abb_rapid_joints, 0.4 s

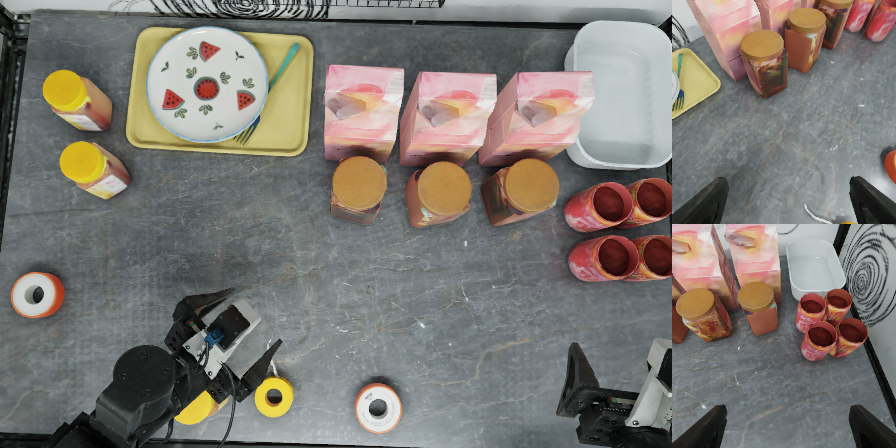R joints -5 36 49 -51 0 0, 222 -327 246, 78 -8 -62, -10 -99 -1, 89. L joints -32 59 38 -16 11 8, 255 104 178, 57 -58 -58, -71 -70 1, 86. Camera 277 3 865, 15 -1 -99, 2 -100 1
T_ROB_R: MoveAbsJ [-5.5,35.6,49.3,-51.5,0.3,0.2], vmax, fine, tool0;
T_ROB_R: g_MoveTo 88.6;
T_ROB_L: MoveAbsJ [-32.3,58.9,37.8,-15.7,11.5,7.6], vmax, fine, tool0;
T_ROB_L: g_MoveTo 86.1;

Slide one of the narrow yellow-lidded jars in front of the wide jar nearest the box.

T_ROB_R: g_MoveTo 90.0;
T_ROB_L: MoveAbsJ [-13.0,46.1,31.9,-35.8,39.8,35.0], vmax, fine, tool0;
T_ROB_L: g_MoveTo 85.5;
